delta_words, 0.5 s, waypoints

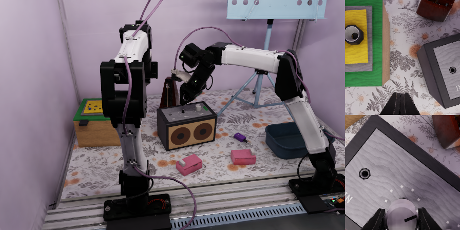R 50 505 936, -39 89 24, 54 0 84, 23. L -101 414 892, -3 86 50, 100 0 4, 0. Camera 688, 0 52 85, 100 -1 0

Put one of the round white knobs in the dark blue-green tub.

R right 191 down 9 near 12 tipnear 1 cw 26 tipright 1 close 5 L right 0
